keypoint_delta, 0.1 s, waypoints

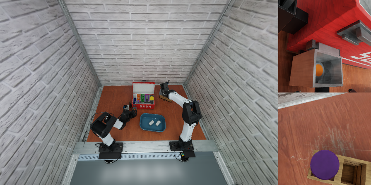R 280 769 633, 21 71 68, 96 0 -29, 52. L -47 860 439, 48 49 73, 73 -68 -2, 47. Camera 906, 0 77 63, 100 0 0

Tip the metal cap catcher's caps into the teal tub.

R500500500496501501504500498 L500502497467532501533469499
